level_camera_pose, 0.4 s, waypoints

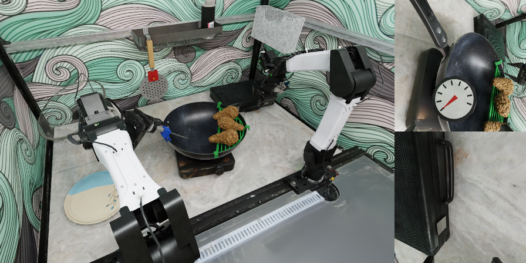R 274 538 866, -16 89 42, 32 46 -83, 44. L -161 420 520, 31 49 81, 59 -77 24, 64. Camera 665, 0 64 77, 100 1 0
R568635467484589542532546417044 L460605380531549581559423524064

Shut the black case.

R569630467482587546532549419043 L458600377532549581558422524064
